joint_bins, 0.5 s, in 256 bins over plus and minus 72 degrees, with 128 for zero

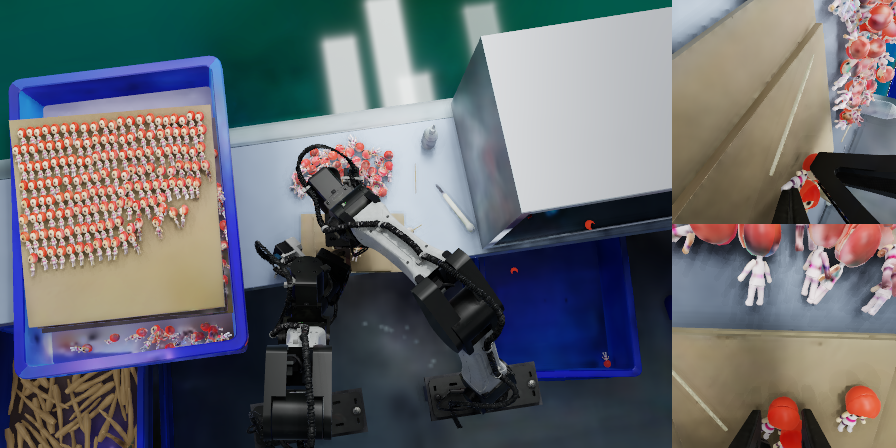R joints 33 116 81 -53 4 39, 328 31 32, 7 -3 -100, -11 -99 3, 25. L joints -9 89 13 36 22 -75, 297 54 23, 65 -49 -58, 49 -32 81, 0. Camera 29 110 1413, 23 -3 -97, -15 -99 0

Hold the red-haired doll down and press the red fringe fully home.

128 128 128 128 128 128 69 128 128 128 128 128 128 0
